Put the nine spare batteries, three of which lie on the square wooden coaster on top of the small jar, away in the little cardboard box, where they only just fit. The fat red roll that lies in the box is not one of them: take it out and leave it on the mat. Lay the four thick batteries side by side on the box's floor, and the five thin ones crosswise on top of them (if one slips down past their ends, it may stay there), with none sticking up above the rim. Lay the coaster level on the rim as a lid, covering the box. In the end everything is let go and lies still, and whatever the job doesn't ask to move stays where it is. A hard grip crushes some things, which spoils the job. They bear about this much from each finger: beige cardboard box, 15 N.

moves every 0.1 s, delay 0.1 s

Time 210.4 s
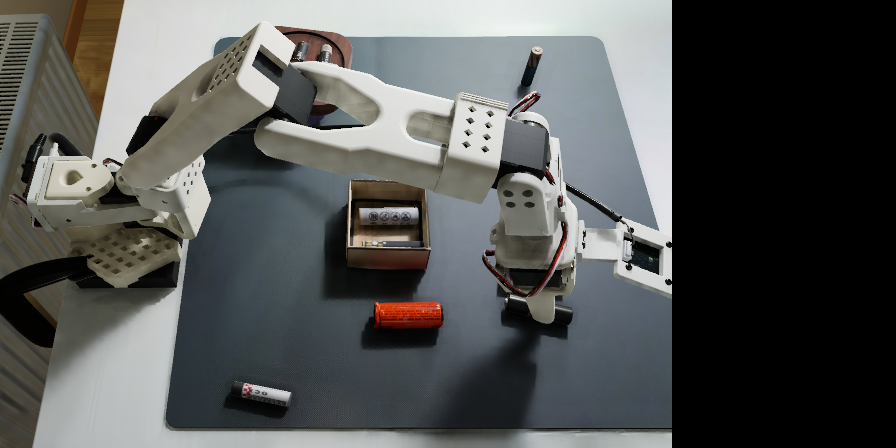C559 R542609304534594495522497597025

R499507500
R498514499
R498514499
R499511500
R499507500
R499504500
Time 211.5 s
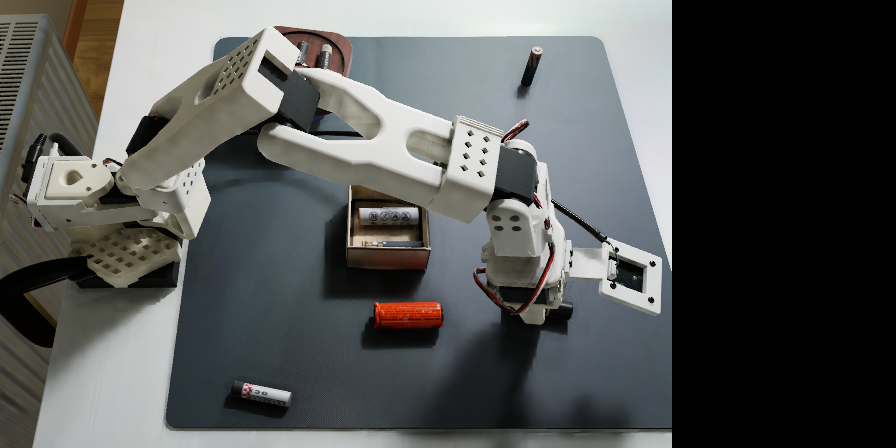C559 R542615303534594495523497597014

R500500500500500500495
R499488501
R498476502500499500490
R486473510499495500490
R477471517498491498490
R462483524498490501490
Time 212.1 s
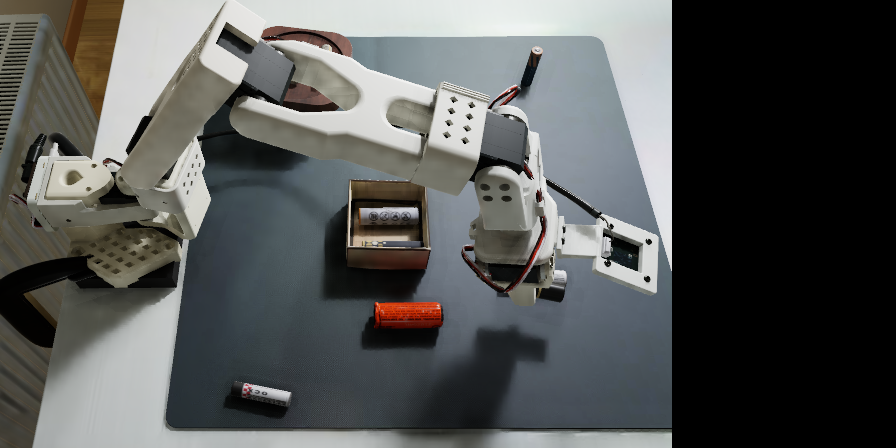C559 R535606305532594495521498598014

R455489529498487501490
R457494526499488501490
R462498523499490501490
R474503516500492500490
R485506511500495500490
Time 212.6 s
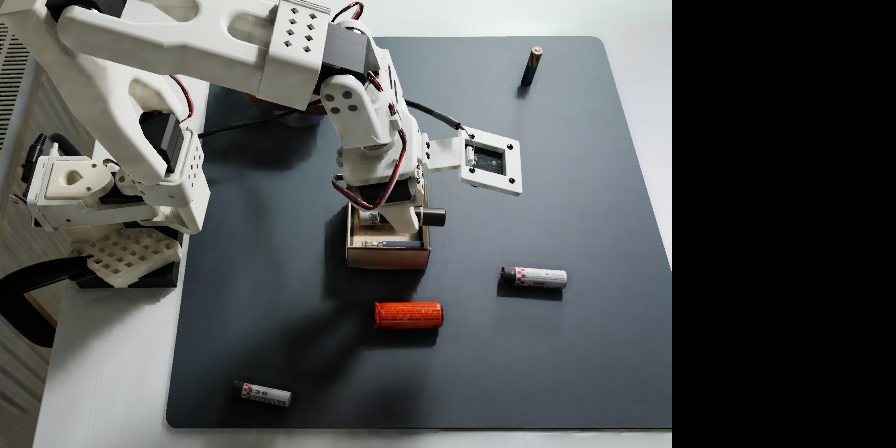C559 R515604317531595499504499600014

R493506507500497500490
R498507504
R500504502
hold
R501499502
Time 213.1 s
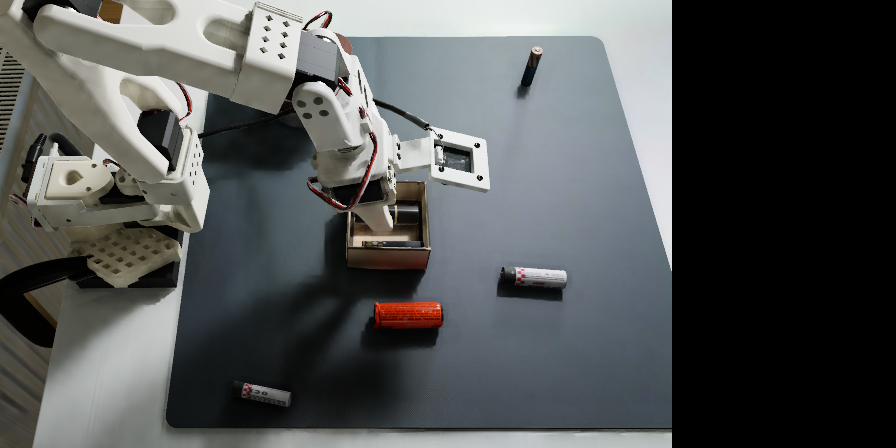C559 R513606318531595500502500600014

R501499502
R501499502
hold
hold
hold
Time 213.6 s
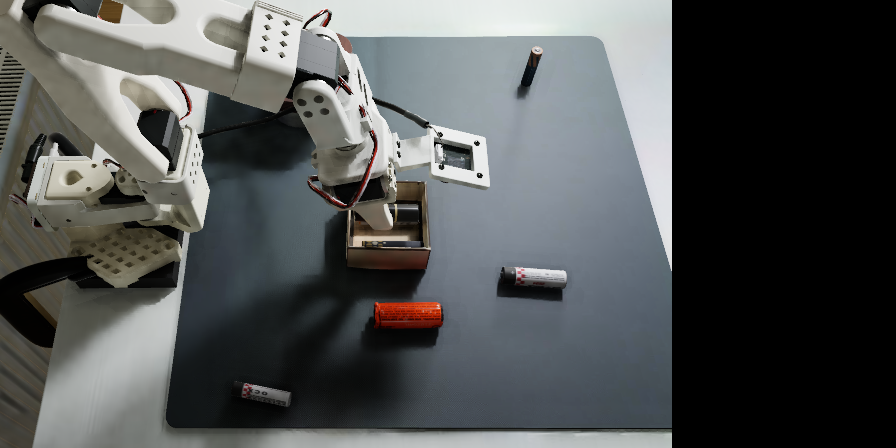C559 R513606319531595500501500600014

hold
R500509500
R500518500500499500490
R498516502
R498511505501501502490
R499507506
R498506506501500501490
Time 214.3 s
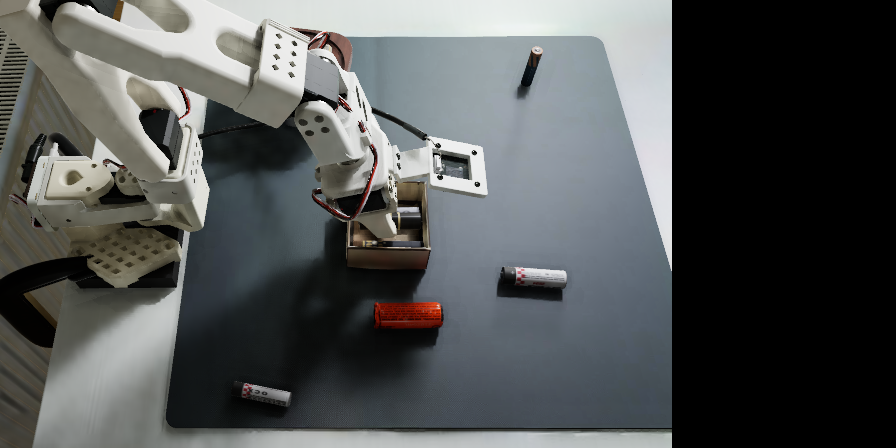C559 R515611320536593501500499600014

R497505504501500502514
R495505501500500504507
R496504500500500503500
R496504500500500503500
R495504500500500503500
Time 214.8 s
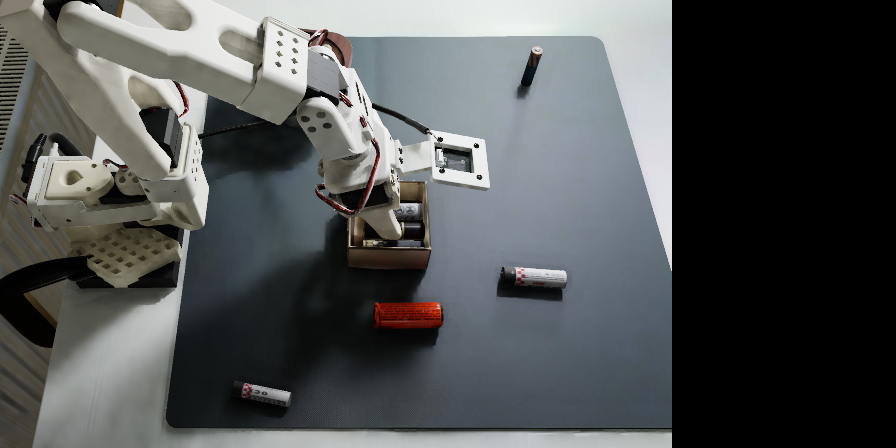C559 R515611321537593502499499600020

R495504500500500503500
R496504500500500503500
R497503500
R497503500
R498502500
R498503500
R498502500
R498502500
R498503500
R498502500
R497502500
R498502500
R498502500
R498502500
R498490500
R499477500
R508466497495487498500
R518459495491474494500
R521469494487463494500
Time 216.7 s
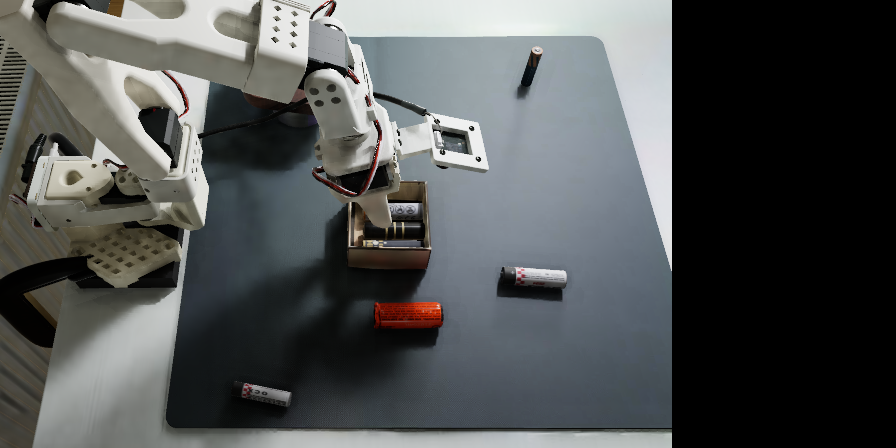C559 R514603321527596502479504598020

R524480493484455494500
R523487492483454496500
R524489492483454496500
R524491492483454496500
R524492492482454496500
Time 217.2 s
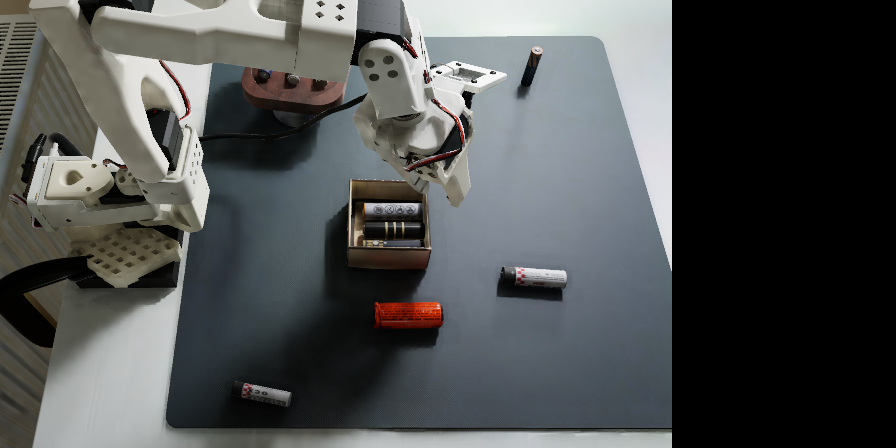C559 R525598319531595500411528536020

R523492491482454496500
R523492491482454496500
R524493492482454497500
R523494492482453497500
R524496491482454496500
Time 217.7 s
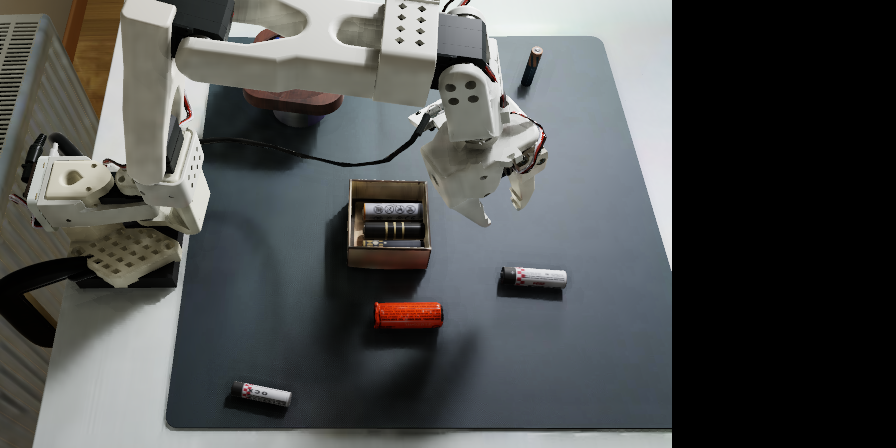C559 R536599316531595499423525441020

R524499491482454496500
R523505491483459494500
R522510491484464493500
R516512493489477495500
R510511494495490496500
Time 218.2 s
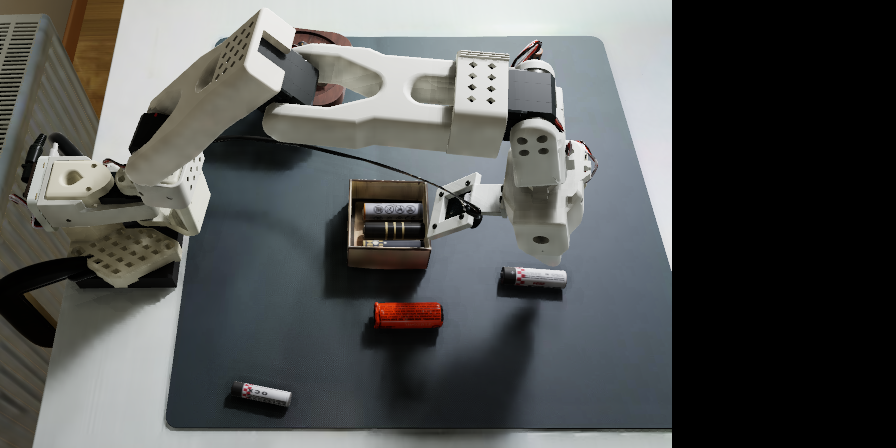C559 R545607314534594498483504402020

R506506495497496497500
R504502496
R504496496499501496500
R503494496
R504493496499501497500
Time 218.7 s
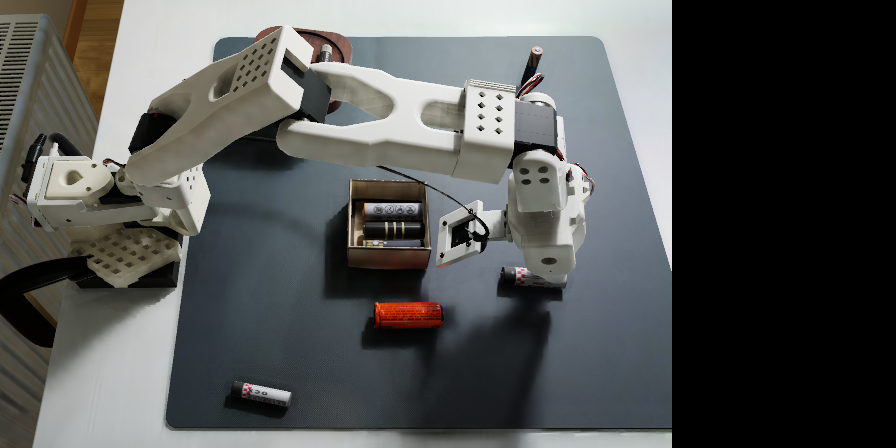C559 R546611314534594498487502401020

R504493496499501497500
R504492496499501496500
R503492496499501497500
R502495497
R502496499
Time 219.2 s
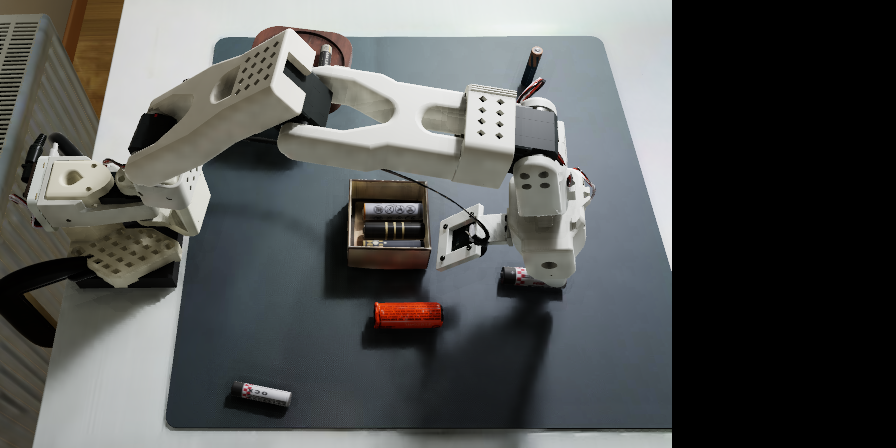C559 R547611313535594498486502401020

R501497499
hold
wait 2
R500507500500500501505
R498514500500500502505
R499513500
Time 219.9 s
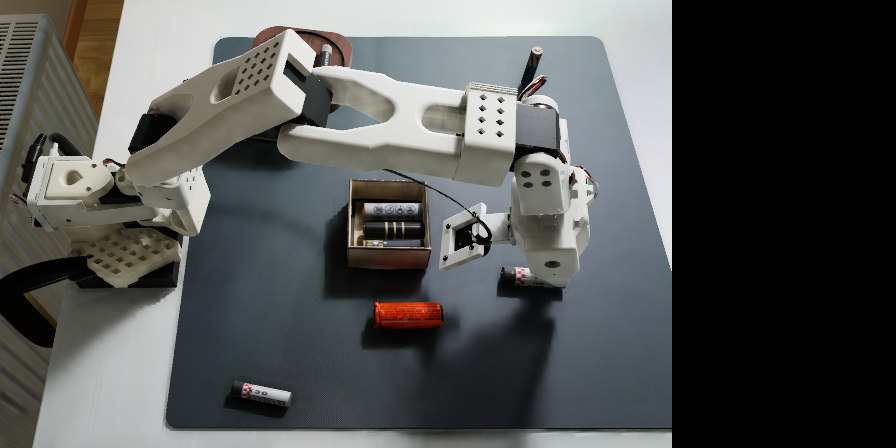C559 R547611313536593497486502401024

R498512501500500502500
R498508500500500503500
R498505500501500504500
R500501500500500502483
R501500500500500500483
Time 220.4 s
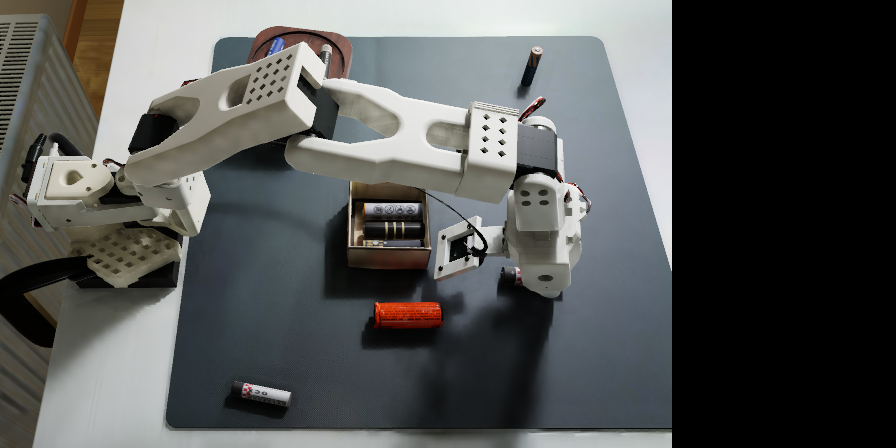C559 R546615313532595498486502401018

R500501501500500500490
R500501501500500501495
R499501501500500501495
hold
R499501501500500501504
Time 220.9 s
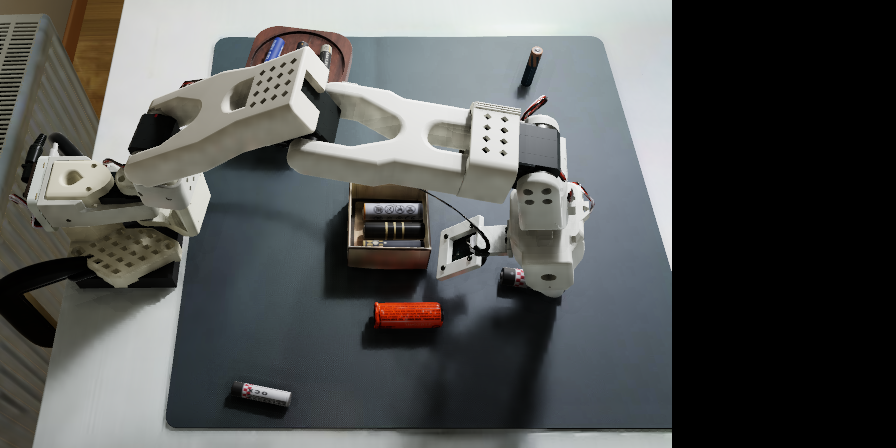C559 R546615313532595498486502401013

hold
hold
R501489500499500497500
R502478500499500494500
R487475509500498498500
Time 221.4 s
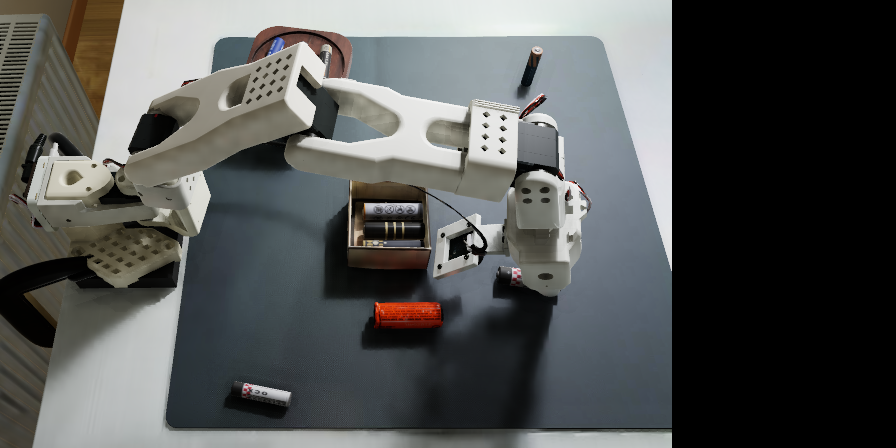C559 R546613313532595498486502401013

R474474517500497502500
R459483521501496503500
R453488524500494501500
R455494521501496501500
R461496519501497500500
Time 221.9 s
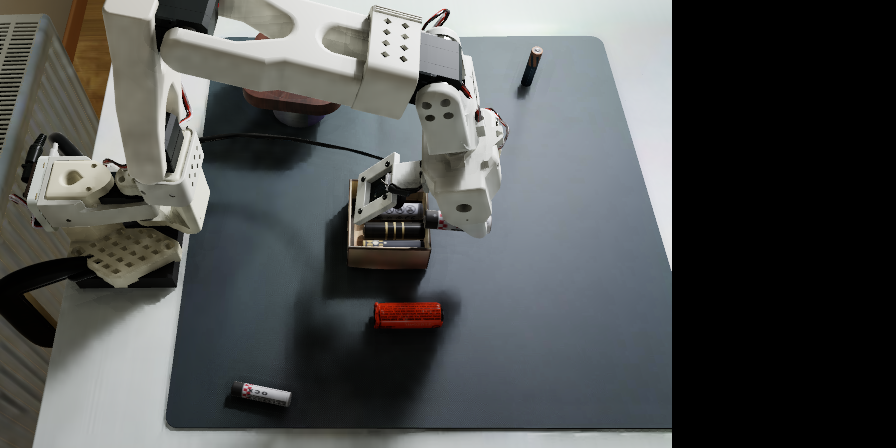C559 R526603321531595500493502400013

R473501514501497500500
R483506509
R492506505
R498507502500499500500
R500503501
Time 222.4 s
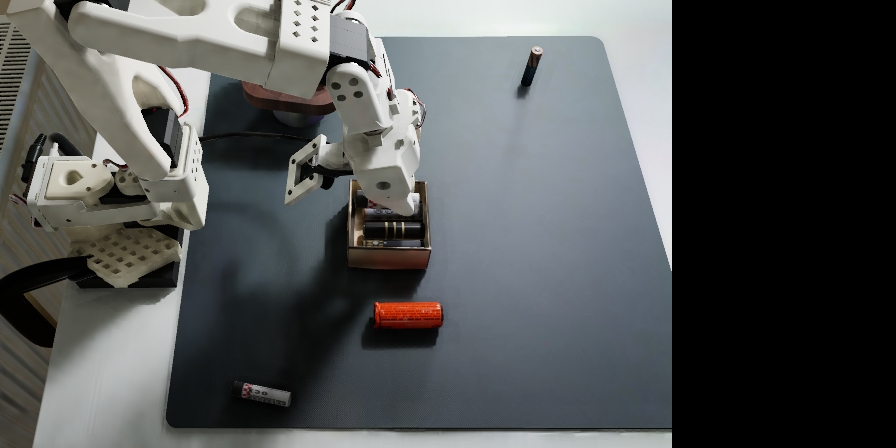C559 R517605325531595502496503400013

hold
hold
hold
hold
hold
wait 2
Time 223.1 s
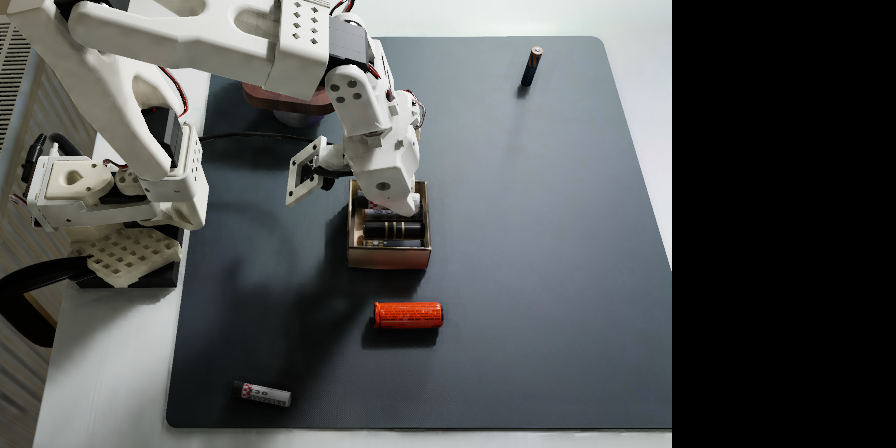C559 R517605325531595502496503400013

R500506501
R500511502500499500500
R499511501
R499509501
R499505500
R499503500
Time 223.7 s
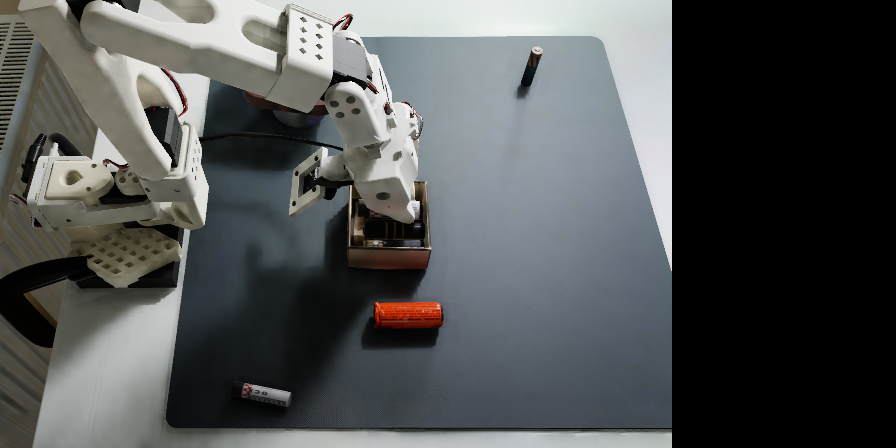C559 R518609326532595502498503400013

R500502500500500500514
R500502500500500500505
hold
hold
hold
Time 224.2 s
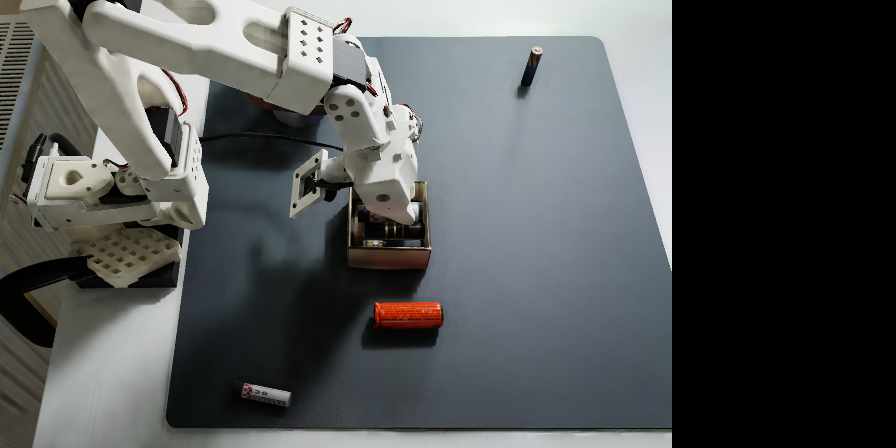C559 R518610326533594502498503400018

hold
hold
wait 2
R500494500
R501488500
R492492504500499518482
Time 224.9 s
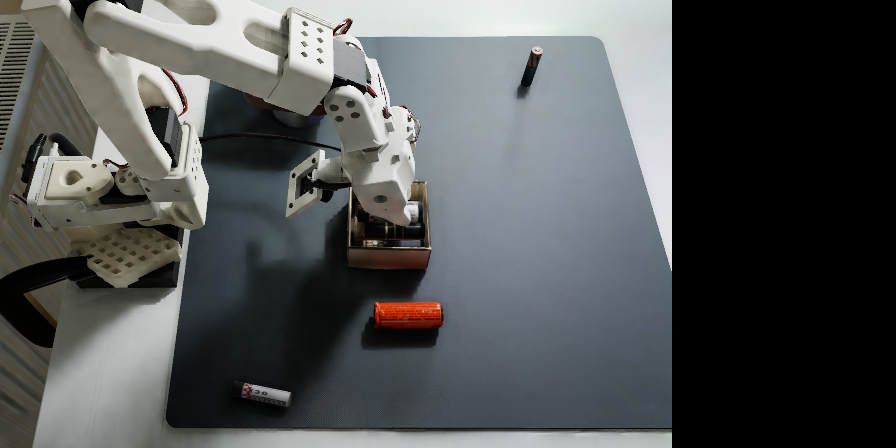C559 R516610326529596502497503400018

R485497508499498535482
R492503505499499521492
R502506501
R502507500
R500506500
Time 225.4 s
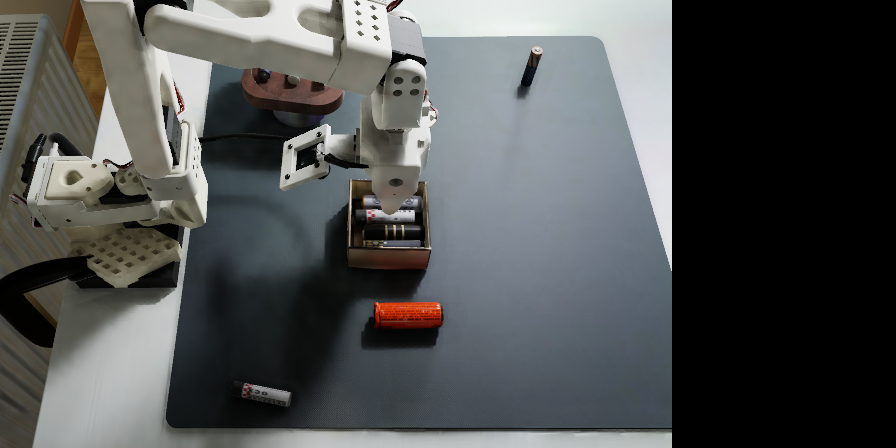C559 R513610328501600502499502400000

R500503500
hold
hold
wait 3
R500488499
R500477498500501499500
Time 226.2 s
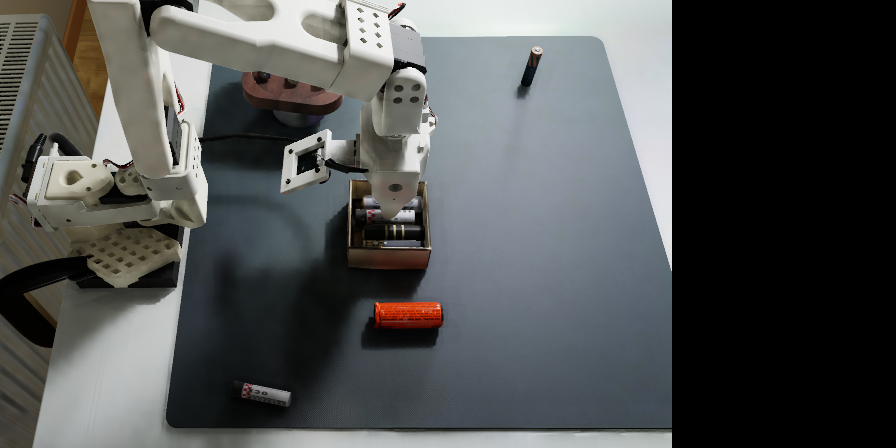C559 R512611328498600502499502400000

R491479483500503499514
R482486468500505499507
R474496457500507500507
R472501453500507498500
R470504452500507498507
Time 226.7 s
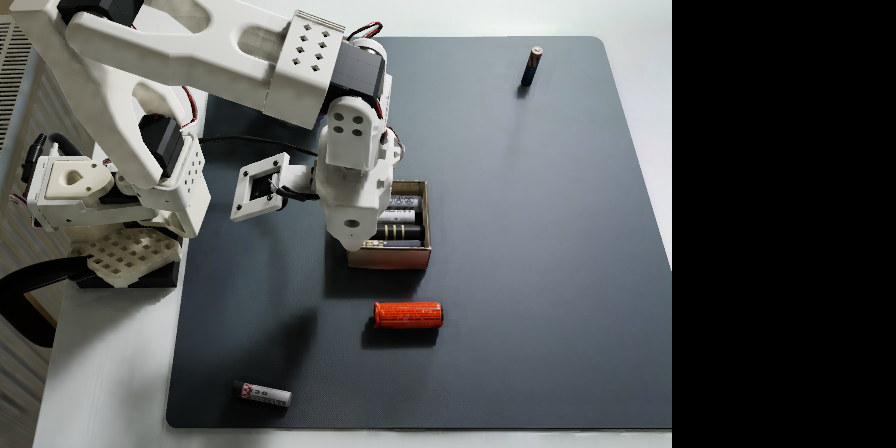C559 R503605312501600503491503400009

R470504453499507498506
R474505458499507499507
R478507463499506499505
R485509475500504500500
R491510485
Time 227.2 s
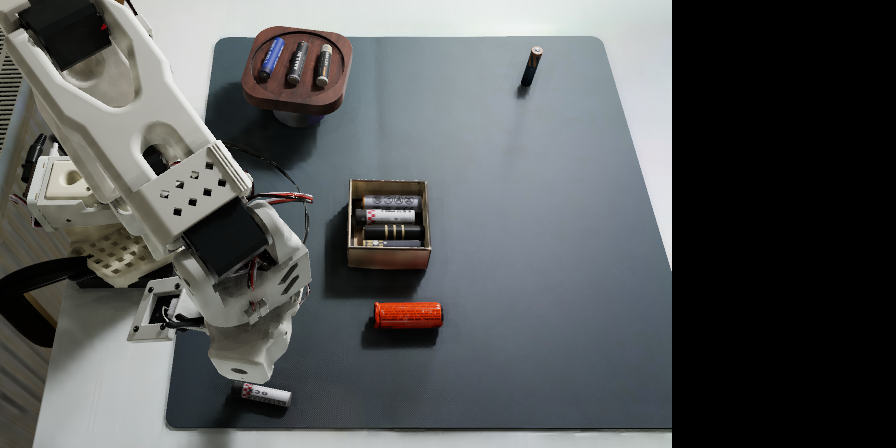C559 R491609293503600503481503402017

R496509492
R498507496
R499503498
hold
hold
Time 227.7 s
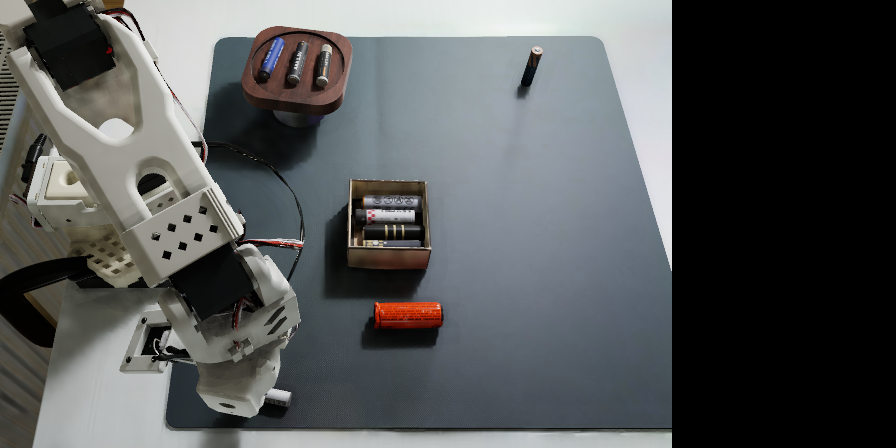C559 R490611290504600501481502402018

hold
hold
R498508499
R498515499
R498511501
R499505501
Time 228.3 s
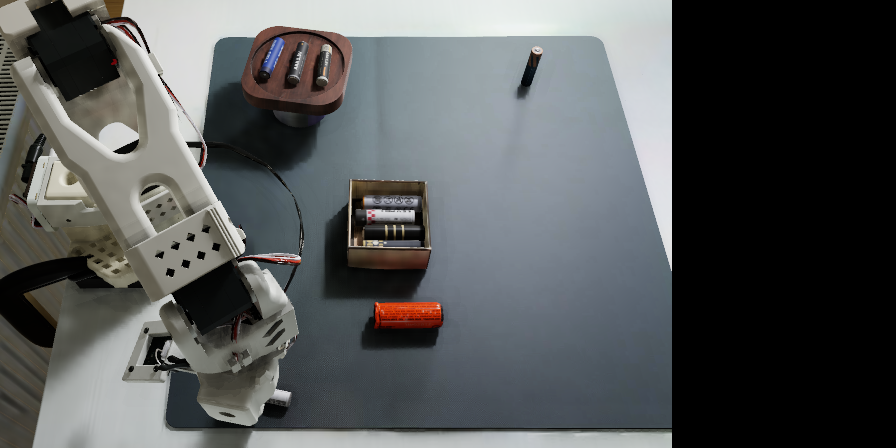C559 R490615290504600501480502402018

R500502500500500500488
R500501500500500500488
R499501501500500500494
hold
hold
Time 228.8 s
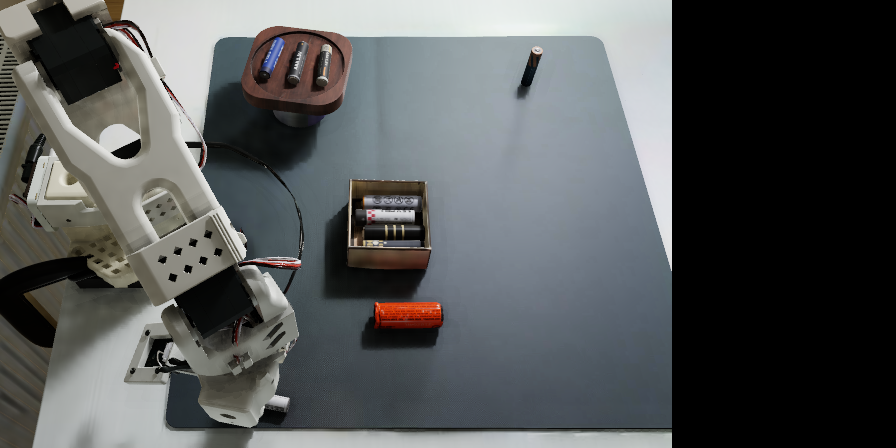C559 R490616290504600501481502402009

hold
R501489501500502500500
R503477502
R512473512500516500500
R520473521499531500500
R526481531501538501500
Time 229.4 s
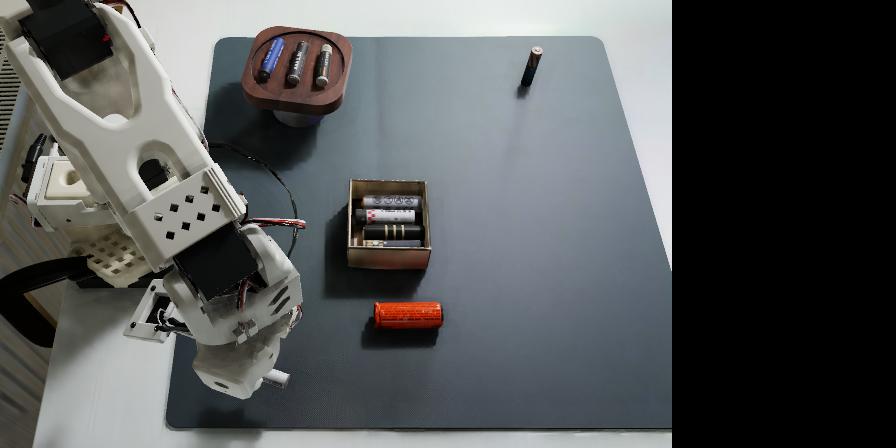C559 R492607296501600504455504411009

R529487535501544501500
R528490538501545502500
R528492538500544502500
R525495533500539501500
R522498529500534501500
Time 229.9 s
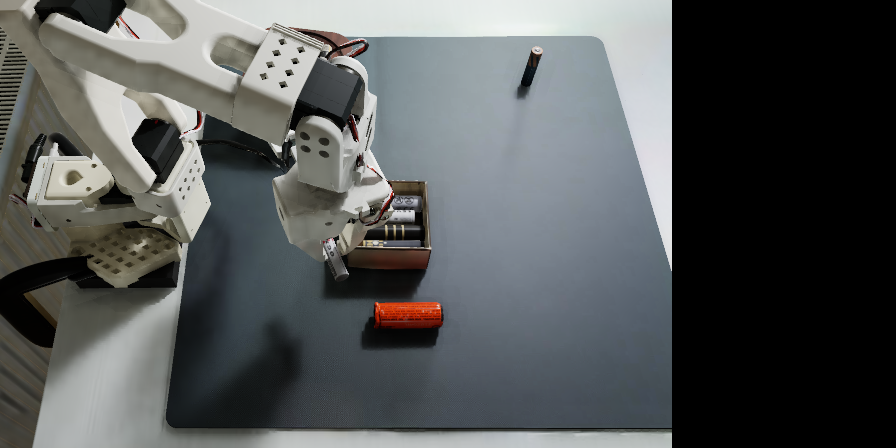C559 R507603314500600503403501476009

R518501521500524500500
R514504514500514498500
R507506508500507499500
R502506504
R501503502
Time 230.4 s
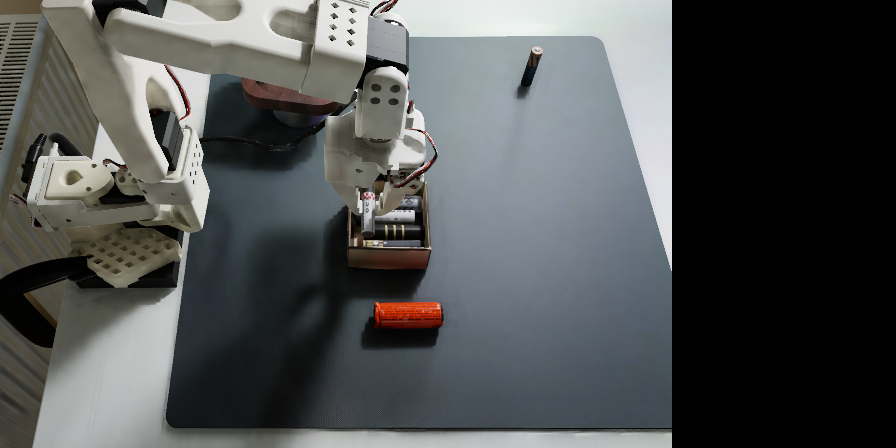C559 R512605321501600502400501502009

R500500502
R501499502
R501500502
R500500502
R501499502
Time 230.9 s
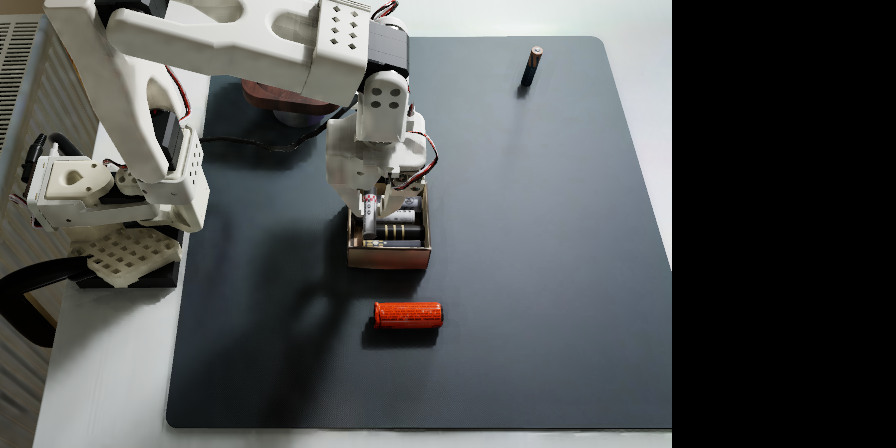C559 R512606321500600502400500502009

R501499501
hold
hold
R500505501
R500511502500498500500
R499509502
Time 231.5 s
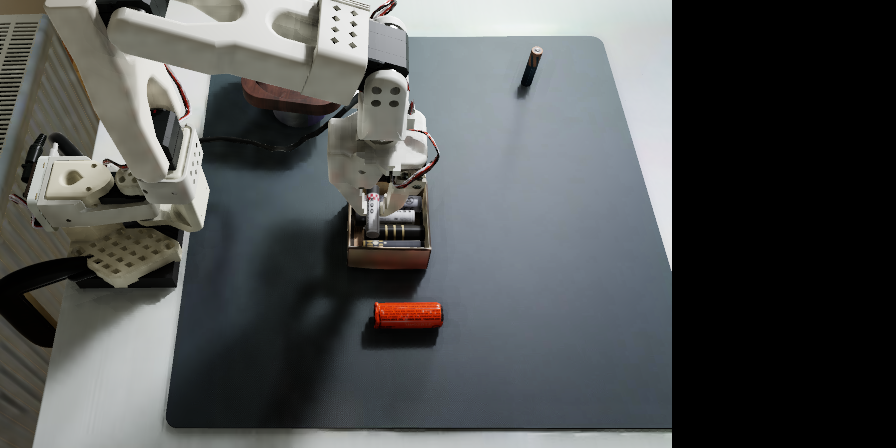C559 R513608321502600502400502502009

R498504501
R499502500500499501508
R499502500500499501508
R500501500500500500506
hold
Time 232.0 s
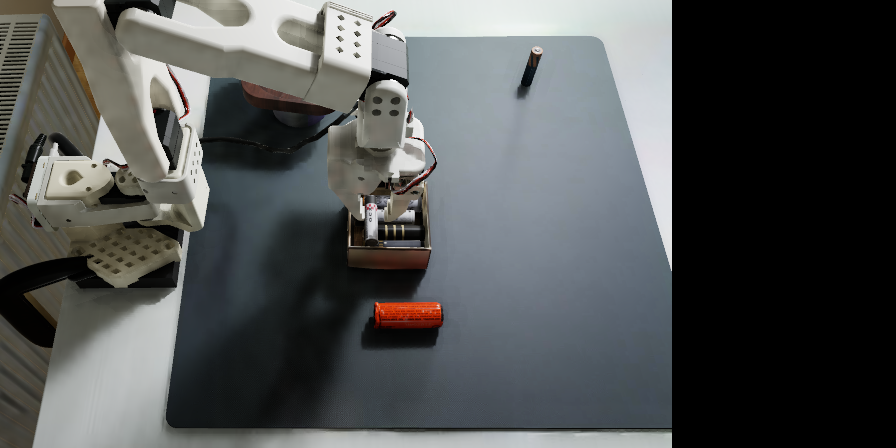C559 R512609322501600502400501501016

hold
hold
R501488501500501499500
R502476503500503497500
R515475513501511487500
R526478523504517478500
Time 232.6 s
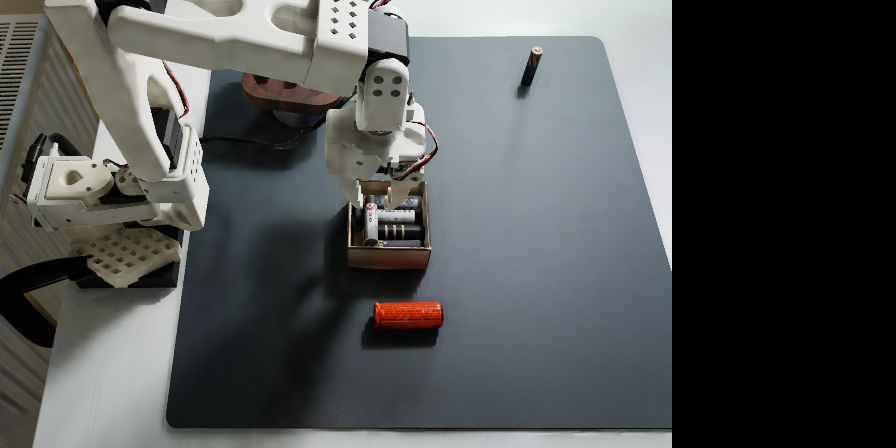C559 R514603324505600502401505509016

R530486529509520475500
R530492532515522475500
R529497533519520477500
R528499532523519479500
R528498532526518481500
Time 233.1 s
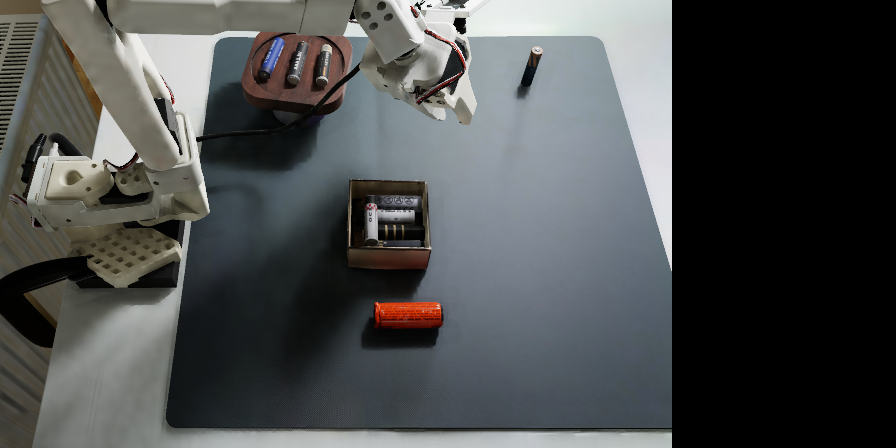C559 R531598342555582518425539554016

R528498533529515482500
R529496533531513483505
R528496532533511485505
R527497530531508486500
R524501527529505488500
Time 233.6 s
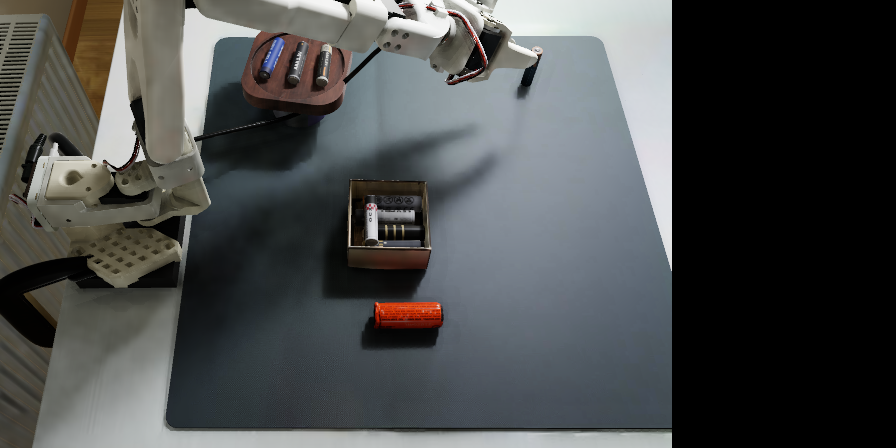C559 R546598359580545539451514586020

R516506517520503492500
R509510509510501496500
R505508504505501498500
R502506501
hold
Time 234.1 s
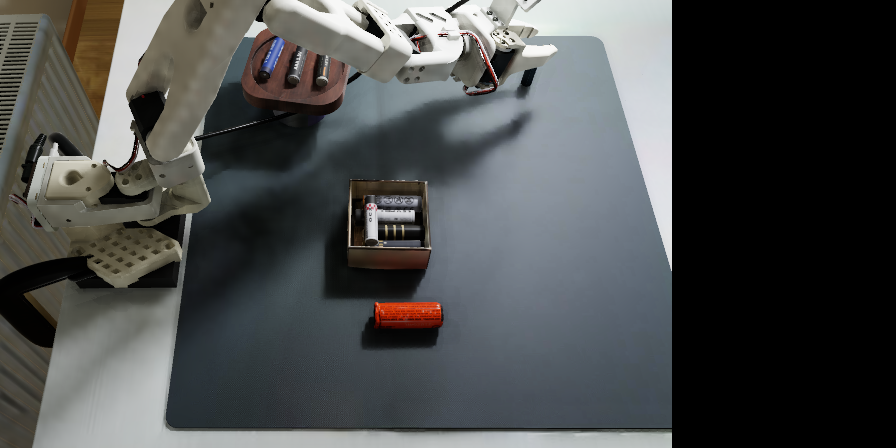C559 R551603364584531544454500589020

hold
R501497500
R501497500
R501498500
R501498500
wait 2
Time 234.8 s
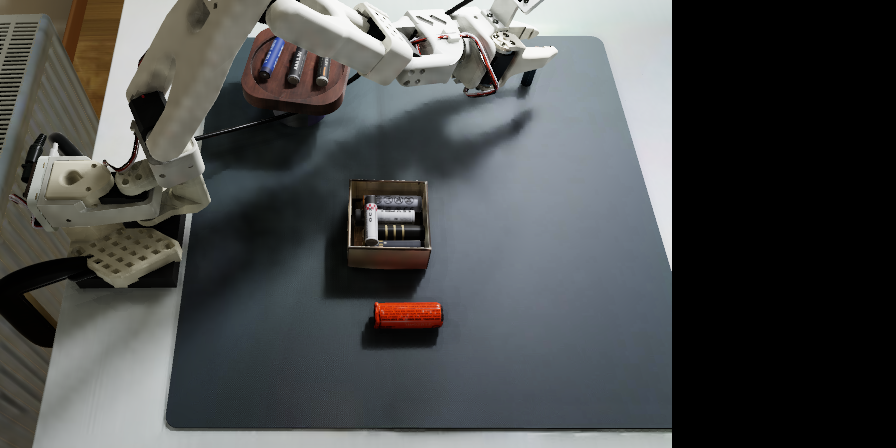C559 R551603364584531544454500589020

hold
R500509500
R500519500
R500521499
R500514499
R500508500
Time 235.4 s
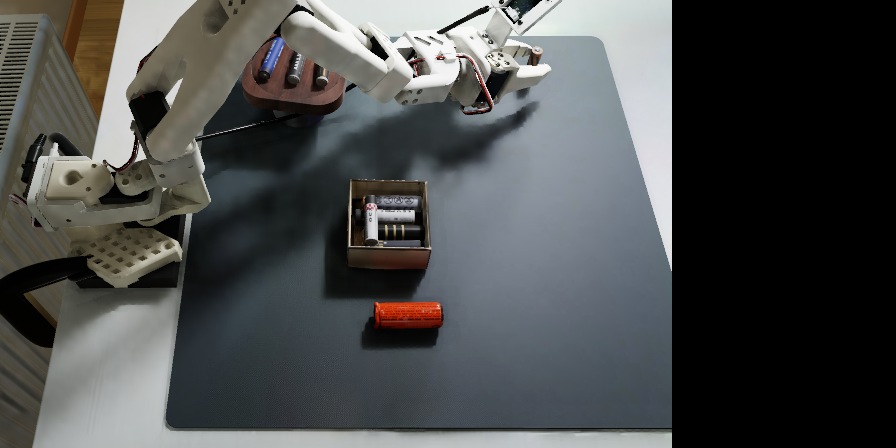C559 R551609364585530544454500589020

R500505499
R500502500500500500485
R500502500500500500485
R500501499499500500492
R499502499
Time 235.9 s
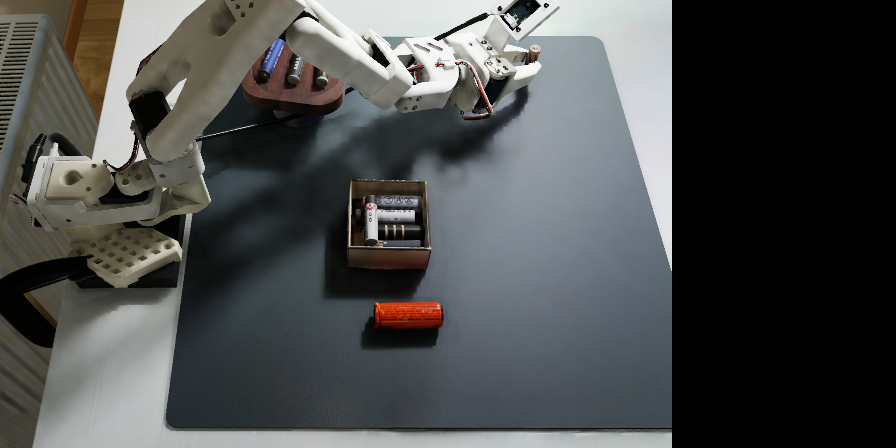C559 R551610364585530544454500589009

hold
hold
R499490498498500501500
R498479496496500501500
R491477485486499506500
R483480475475497510500
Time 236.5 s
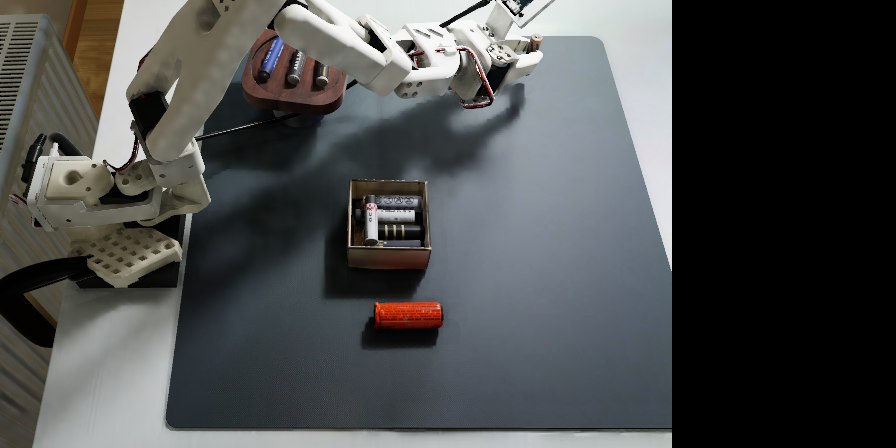C559 R549604363582538542452506587009

R478490469470495513500
R475497467467491515500
R474499466468489517500
R475498466471487517500
R475499467473485519500
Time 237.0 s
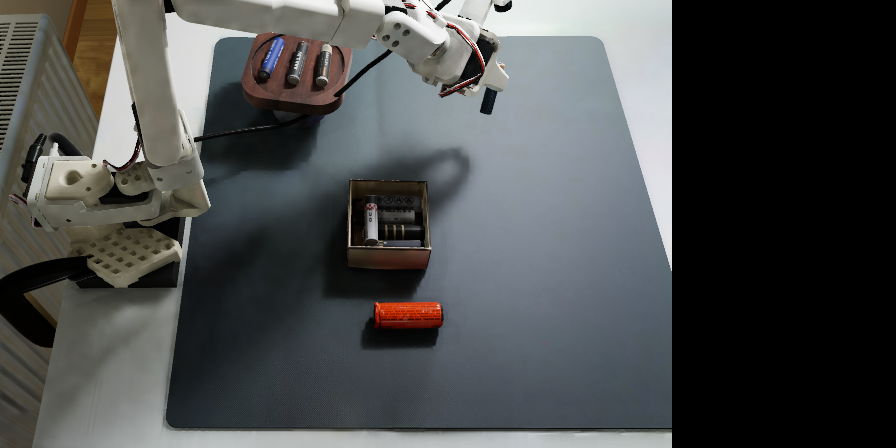C559 R536601346560577521430537562009

R474498467476483521500
R475497468480481522500
R475499468484480524500
R478501471489482522500
R480502474494484519500
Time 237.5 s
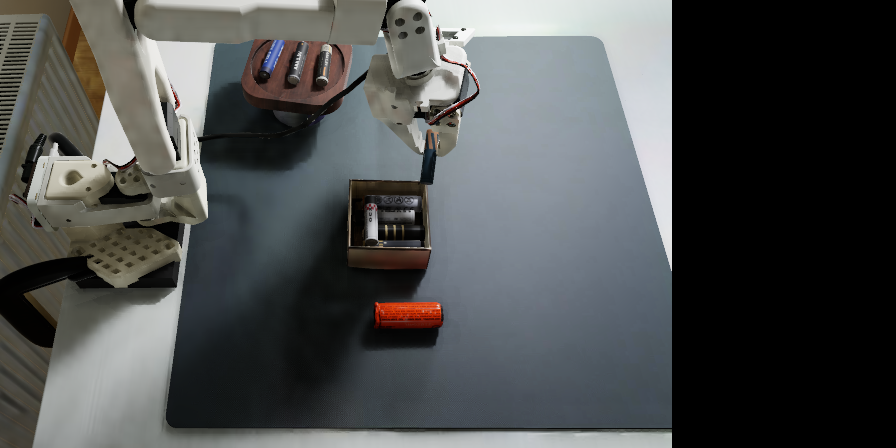C559 R522601329517598504403516519009

R484506482497487515500
R490507488499492510500
R494508493500496506500
R498508496
R499505499
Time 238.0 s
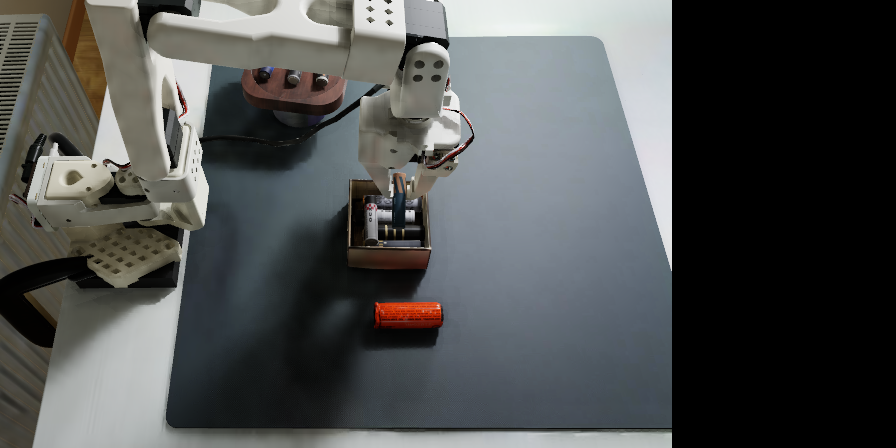C559 R518604323502600502400502505009

R499503499
R499501499
R499501499
R498501499
R498501499
hold
